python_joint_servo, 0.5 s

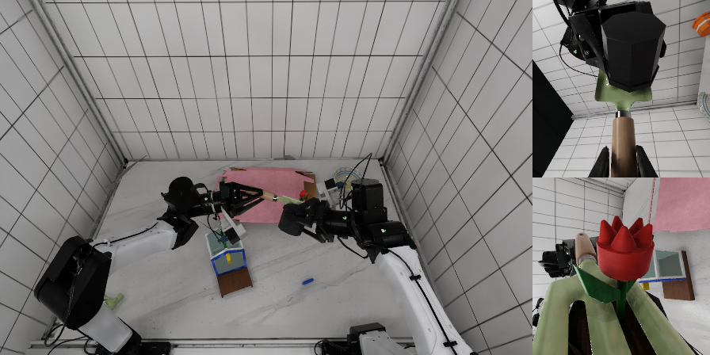R joints 8 60 59 -38 -54 45, 249 -132 304, 33 87 -37, 6 -41 -91, 65. L joints -31 94 56 48 52 94, 313 -37 319, 10 -99 14, 22 -11 -97, 23. Camera -130 -64 898, 66 1 -75, 0 -100 -1
right.servo_j([0.145, 1.054, 1.031, -0.656, -0.941, 0.779])
right.gripper.move(0.065)
left.servo_j([-0.545, 1.638, 0.971, 0.842, 0.902, 1.643])
left.gripper.move(0.023)

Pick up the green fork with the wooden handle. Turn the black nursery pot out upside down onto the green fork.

right.servo_j([0.118, 1.203, 1.152, -0.833, -1.054, 1.009])
right.gripper.move(0.024)
left.servo_j([-0.499, 1.663, 1.117, 0.500, 1.024, 1.442])
left.gripper.move(0.000)
